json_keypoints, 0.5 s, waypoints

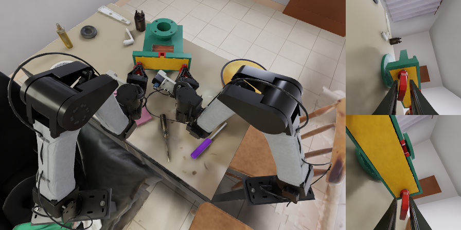R 413 -49 96, 100 -9 -1, -2 -39 92, 25. L 430 113 99, 99 -11 0, -2 -20 98, 25. Camera -26 46 605, 46 -7 -89, -8 -100 4
{"right": {"points": [293.1, -37.7, 97.3, 413.1, -40.0, 75.1, 412.0, -57.6, 116.5]}, "left": {"points": [310.9, 126.1, 99.5, 429.8, 108.2, 121.1, 430.6, 117.3, 76.9]}}

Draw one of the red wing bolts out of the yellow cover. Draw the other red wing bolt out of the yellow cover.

{"right": {"points": [292.7, -39.4, 96.7, 416.0, -10.4, 82.9, 408.2, -91.4, 109.6]}, "left": {"points": [310.2, 126.4, 98.4, 425.8, 76.8, 119.4, 433.3, 151.1, 76.1]}}
